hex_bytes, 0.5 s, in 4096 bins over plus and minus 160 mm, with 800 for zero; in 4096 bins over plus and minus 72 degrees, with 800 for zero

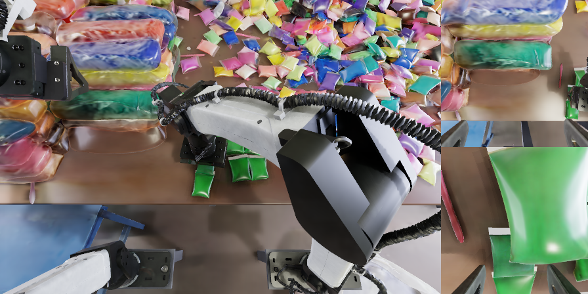R -38 520 200, 2 100 -3, 99 -2 -14, 61. L -263 243 221, -2 88 47, 100 2 0, 94. Camera 552, 0 90 43, 100 0 0

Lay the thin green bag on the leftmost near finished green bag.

7F77FE85080080080057D800800800800800800000
